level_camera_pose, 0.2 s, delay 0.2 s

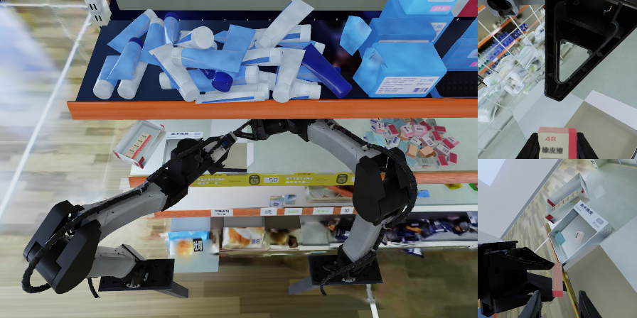R 10 673 475, -93 38 0, 28 68 68, 35. L -34 691 449, 55 32 77, 63 46 -63, 34. Camera 824, 1 87 49, 100 -1 0
R503668369407538500528568568035 L492673362555532577563546437034

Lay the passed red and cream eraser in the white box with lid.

R498670368407537501528566569034 L492673362555532577563546437012
